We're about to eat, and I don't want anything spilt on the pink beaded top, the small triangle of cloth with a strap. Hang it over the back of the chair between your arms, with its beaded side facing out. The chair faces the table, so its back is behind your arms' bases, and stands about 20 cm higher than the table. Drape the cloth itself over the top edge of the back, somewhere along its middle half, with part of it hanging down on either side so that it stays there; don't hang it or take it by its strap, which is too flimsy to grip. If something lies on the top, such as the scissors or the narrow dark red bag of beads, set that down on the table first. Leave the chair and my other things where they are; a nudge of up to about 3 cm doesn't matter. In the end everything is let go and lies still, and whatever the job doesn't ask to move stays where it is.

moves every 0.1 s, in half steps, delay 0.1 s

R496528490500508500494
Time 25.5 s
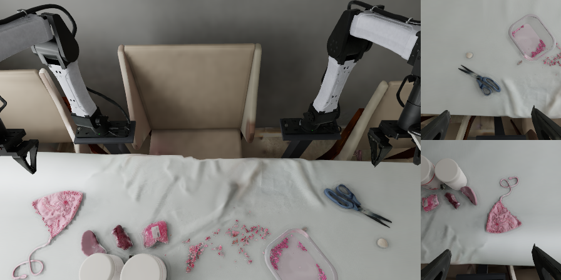C562 R386636298498588452400499500092 L609633306502586448400502499092

R493556482500518500494
R489594474502532500488
R487614469500542500490
R483628469500550500486
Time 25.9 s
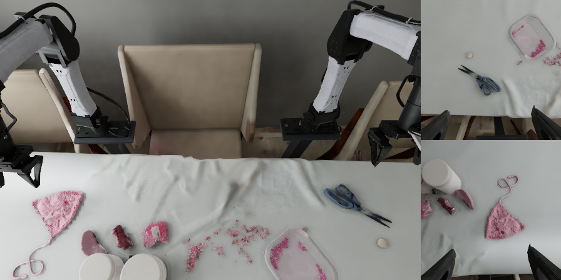C562 R385651292494588452401499511077 L609633306502586448400502499092

R477634469502556500490
R475632469502558500486
R473636465502558500490
R477630471504554500488
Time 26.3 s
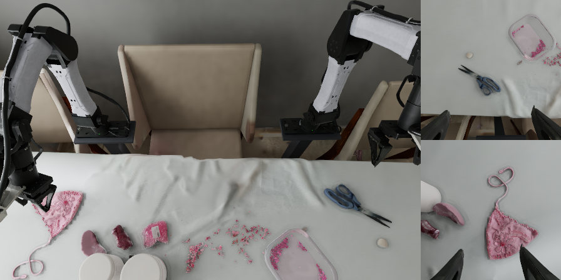C562 R383675284482587455407500536059 L609633306502586448400502499092

R479614475504548502492
R481582481502540502493
R482560487500532504500
R488530494500522504500
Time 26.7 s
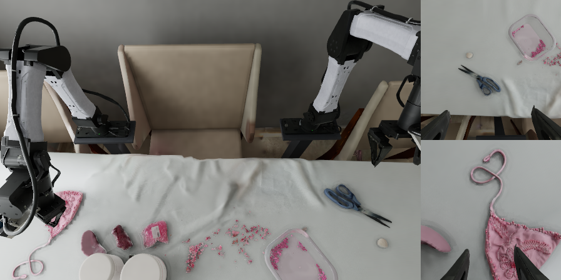C562 R380692281474589461416499554048 L609633306502586448400502499092

R494512498500512504500
R496500498498506504500
R496498498
hold
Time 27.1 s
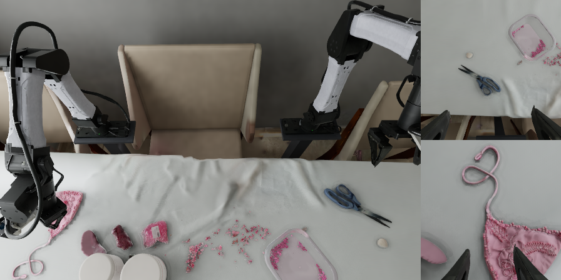C562 R380693281472588462419499558048 L609633306502586448400502499092

hold
hold
hold
hold
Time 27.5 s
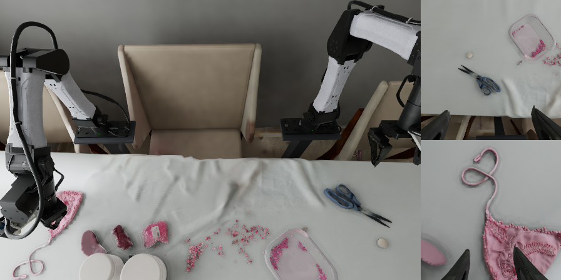C562 R379693281471588462419498559048 L609633306502586448400502499092

hold
R506526500
R514552501
R516570505
